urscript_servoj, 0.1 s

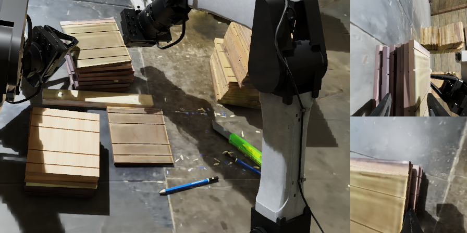R joints 14 123 98 -39 -9 5, 493 -76 77, 37 26 -89, 23 -96 -18, 0. L joints -8 121 54 43 41 -63, 470 50 69, 59 -75 -31, 4 -35 94, 49. Camera -252 200 738, 59 -37 -72, -23 -93 28
servoj([0.2510, 2.1549, 1.7054, -0.6781, -0.1561, 0.0891]) # right
rq_move(255) # right
servoj([-0.1469, 2.1121, 0.9400, 0.7533, 0.7171, -1.1050]) # left
rq_move(122) # left

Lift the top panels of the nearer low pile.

servoj([0.2859, 2.1625, 1.7211, -0.6790, -0.1254, 0.1287]) # right
servoj([-0.1506, 2.1168, 0.9456, 0.7630, 0.6892, -1.1201]) # left
rq_move(125) # left
